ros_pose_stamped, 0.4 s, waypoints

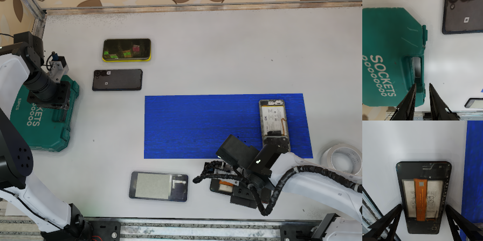R 142 -117 14, 2 9 -100, 98 -20 0, 86. L 346 393 83, 0 0 -100, -4 -100 0, 27. Camera -1 -5 847, 36 7 -93, 2 -100 -6
right_pose: {position: {x: 0.1419, y: -0.1168, z: 0.0145}, orientation: {x: -0.775, y: -0.630, z: -0.036, w: 0.027}}
right_gripper: {position: 0.0861}
left_pose: {position: {x: 0.3456, y: 0.3934, z: 0.0828}, orientation: {x: -1.000, y: 0.022, z: 0.001, w: 0.002}}
left_gripper: {position: 0.0270}

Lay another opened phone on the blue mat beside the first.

right_pose: {position: {x: 0.1418, y: -0.1168, z: 0.0143}, orientation: {x: -0.775, y: -0.631, z: -0.035, w: 0.027}}
right_gripper: {position: 0.0611}
left_pose: {position: {x: 0.3454, y: 0.3934, z: 0.0827}, orientation: {x: -1.000, y: 0.021, z: 0.001, w: 0.002}}
left_gripper: {position: 0.0256}
